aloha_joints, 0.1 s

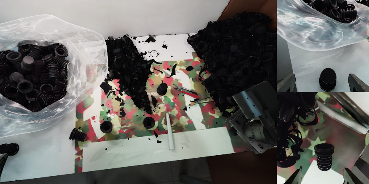R joints 19 73 40 -52 19 77, 208 -297 58, 18 -29 -94, -86 -52 -1, 64. L joints 73 87 27 -35 68 97, 198 425 66, 88 -31 -38, -34 -94 -2, 80. Camera 148 48 541, 39 -7 -92, -9 -100 4
[1.274, 1.527, 0.471, -0.614, 1.184, 1.696, 0.87, 0.335, 1.277, 0.699, -0.909, 0.338, 1.348, 0.69]

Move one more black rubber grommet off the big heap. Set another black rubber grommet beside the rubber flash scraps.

[1.242, 1.554, 0.404, -0.471, 1.184, 1.616, 0.87, 0.302, 1.278, 0.630, -0.818, 0.333, 1.289, 0.69]
